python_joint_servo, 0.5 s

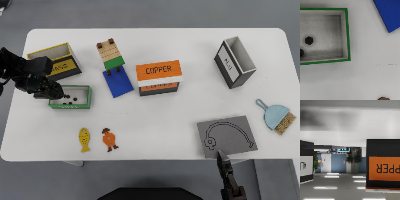R joints 21 -56 60 -110 37 43 -60, 262 -249 42, 98 17 -6, 6 1 100, 4. L joints -49 60 -54 -81 3 7 -77, 464 335 85, -2 -37 -93, -100 6 0, 0. Camera 145 8 848, 37 -1 -93, 0 -100 1
right.servo_j([0.366, -0.984, 1.042, -1.915, 0.638, 0.748, -1.054])
right.gripper.move(0.004)
left.servo_j([-0.851, 1.054, -0.951, -1.417, 0.045, 0.123, -1.335])
left.gripper.move(0.000)

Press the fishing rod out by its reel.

right.servo_j([0.321, -1.019, 1.027, -1.945, 0.687, 0.702, -0.945])
right.gripper.move(0.000)
left.servo_j([-0.773, 0.914, -0.924, -1.677, 0.045, 0.384, -1.321])
